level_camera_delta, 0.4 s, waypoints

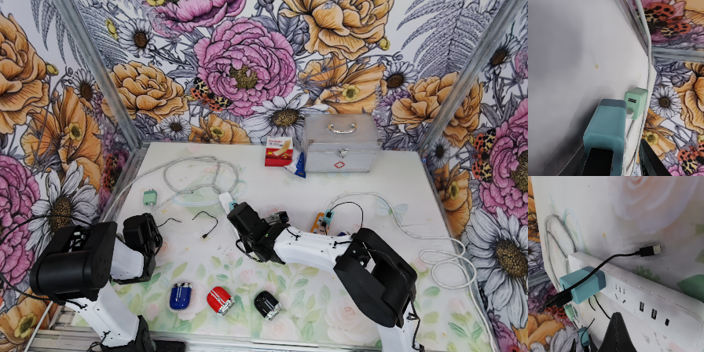R -66 768 420, -30 72 62, 31 69 -65, 0. L -386 803 458, -31 47 83, -17 -88 44, 41. Camera 836, -1 78 62, 100 1 0

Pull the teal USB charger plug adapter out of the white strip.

R500500500500500500500 L526467462490511506501
